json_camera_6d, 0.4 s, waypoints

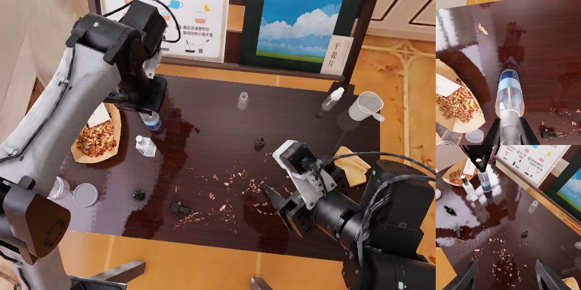R 108 51 543, -49 -40 78, 75 -65 14, 66. L -151 -79 685, -2 24 97, 98 21 -3, 20. Camera 760, 0 -25 -97
{"right": {"position": [0.108, 0.051, 0.543], "rotation": [-0.447, -0.652, -0.612, 0.751, -0.646, 0.140], "gripper": 0.066}, "left": {"position": [-0.151, -0.079, 0.685], "rotation": [0.210, -0.947, 0.242, 0.977, 0.209, -0.032], "gripper": 0.020}}

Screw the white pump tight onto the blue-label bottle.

{"right": {"position": [0.106, 0.063, 0.554], "rotation": [-0.450, -0.671, -0.589, 0.739, -0.650, 0.176], "gripper": 0.067}, "left": {"position": [-0.146, -0.081, 0.697], "rotation": [0.200, -0.947, 0.251, 0.980, 0.194, -0.046], "gripper": 0.015}}
